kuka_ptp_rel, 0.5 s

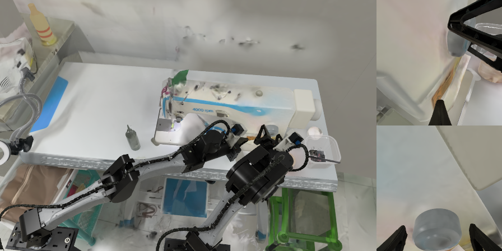R joints -43 121 43 74 -43 34, 418 -482 74, 100 0 -5, -3 -81 -59, 79. L joints -57 175 151 13 1 0, 411 -399 17, 52 -83 -20, -85 -53 0, 0. Camera -164 -241 931, 56 6 -83, 10 -99 0

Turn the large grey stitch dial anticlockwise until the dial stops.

R: PTP_REL {A1 -0.08, A2 0.10, A3 0.11, A4 0.05, A5 -0.07, A6 0.11}
R: GRIP(46.1)
L: PTP_REL {A1 0.06, A2 0.40, A3 0.99, A4 -0.48, A5 0.35, A6 0.06}
